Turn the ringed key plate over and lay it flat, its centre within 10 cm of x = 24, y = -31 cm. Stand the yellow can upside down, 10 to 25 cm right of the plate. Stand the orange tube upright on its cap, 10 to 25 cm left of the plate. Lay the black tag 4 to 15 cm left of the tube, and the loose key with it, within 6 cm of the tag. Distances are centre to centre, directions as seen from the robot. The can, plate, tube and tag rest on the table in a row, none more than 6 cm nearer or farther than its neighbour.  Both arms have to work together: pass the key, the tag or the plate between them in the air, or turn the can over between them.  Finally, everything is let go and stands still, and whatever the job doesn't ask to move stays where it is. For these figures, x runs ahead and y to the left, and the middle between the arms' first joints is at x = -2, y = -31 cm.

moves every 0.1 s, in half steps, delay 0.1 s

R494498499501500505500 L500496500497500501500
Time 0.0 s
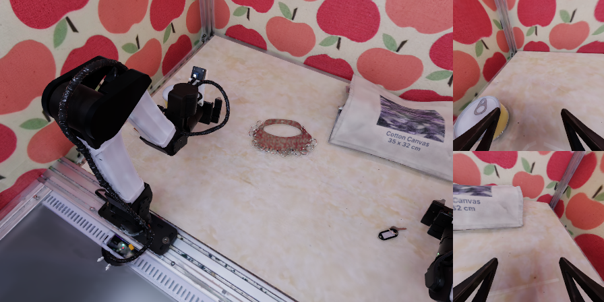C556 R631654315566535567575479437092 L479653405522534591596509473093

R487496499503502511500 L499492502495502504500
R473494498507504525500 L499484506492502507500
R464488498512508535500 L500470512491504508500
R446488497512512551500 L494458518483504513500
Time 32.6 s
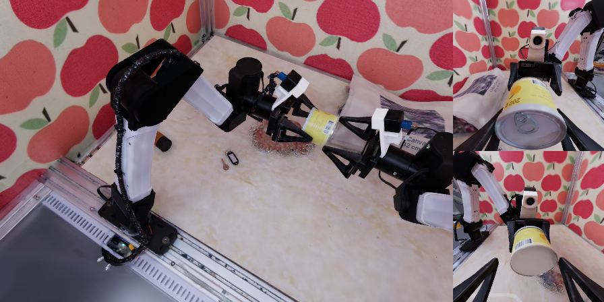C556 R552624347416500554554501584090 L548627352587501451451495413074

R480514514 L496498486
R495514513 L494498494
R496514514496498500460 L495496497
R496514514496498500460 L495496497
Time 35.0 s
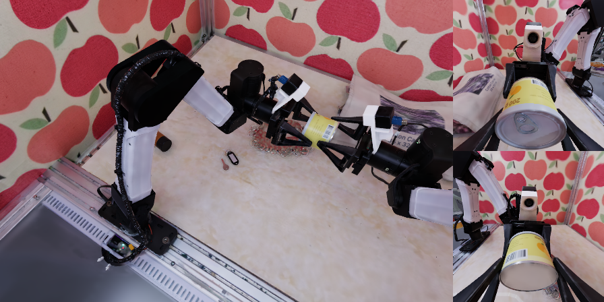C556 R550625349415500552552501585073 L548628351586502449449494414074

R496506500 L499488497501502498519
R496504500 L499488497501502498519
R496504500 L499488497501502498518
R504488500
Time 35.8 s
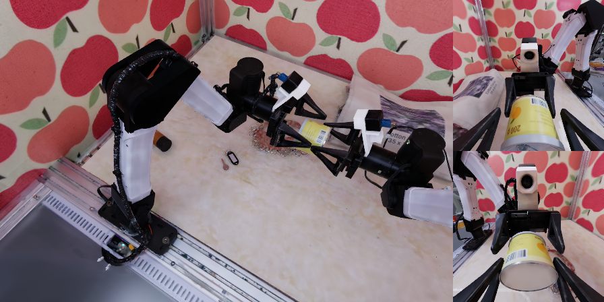C556 R547630349414503551551507586073 L548626350586501449449496414091

R513468501512504500490 L493508508
R513468501512504500490 L486508513
R519468499512506500490 L474508522496498502500
R518470497510504499490 L464510530495496504500
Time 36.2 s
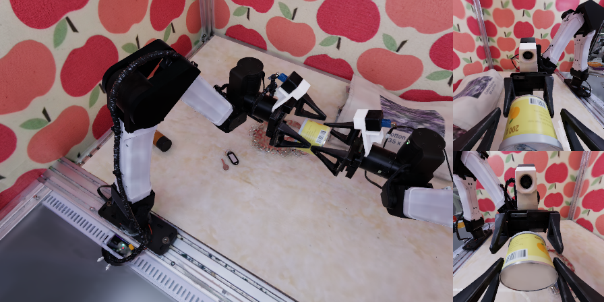C556 R547630349414503551551506586073 L547626350585501448448496415091

R527474493502510501490 L458516541491486511500
R532478488495516501490 L458520541488480516500
R541486484478528501490 L469528542485470526500
R551496483467536502490 L482538547485462535500
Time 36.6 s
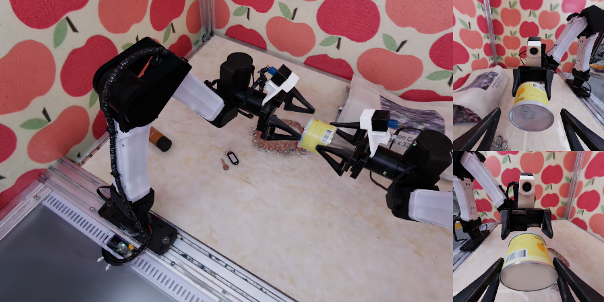C556 R551629349417504555555507583073 L542626356588503453453491412091

R560514479451548497490 L493560549484454551500
R570534475441556494490 L499580550486448564500
R573554461431562488490 L499588550496450576500
R577570450425562482490 L500590548503454583500
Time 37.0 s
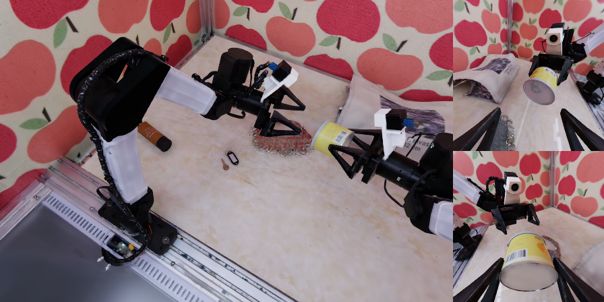C556 R559629346431518570572522565073 L541630362594519471475478406091

R580580433417560475490 L493590540513466590500
R582584418416556470490 L481596533516474597500
R581580403412548465490 L469598530518486605500
R580566396412542461490 L457610526519496612500
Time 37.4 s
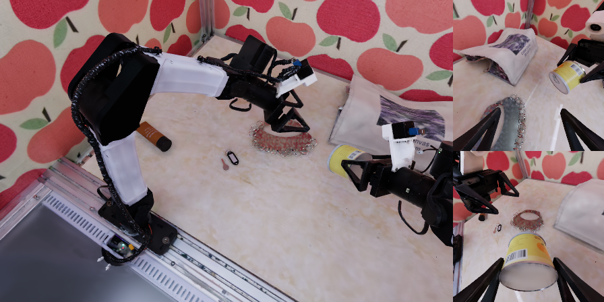C556 R570640337457554573590531530073 L545635368585552489499480402091

R577550390411532458490 L445620519517506618500
R572546378408524459490 L431616511518516621500
R564542373406516462490 L424604505517524616500
R556544371406510467490 L418594502515528610500
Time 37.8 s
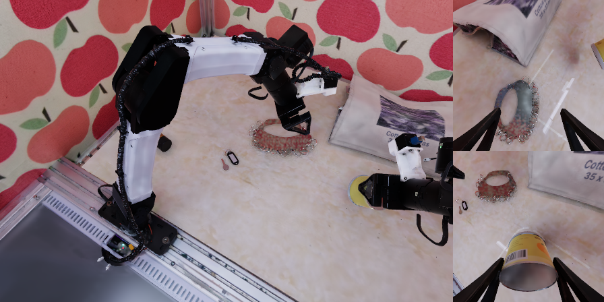C556 R580647324482586548598519503073 L546645373551586496504493400091

R545548381414504473490 L417586496511528594500
R536544389422500478490 L418580494509526581500
R525538413442498485490 L425570494504520562500
R516532436455498490490 L440560496501514547500
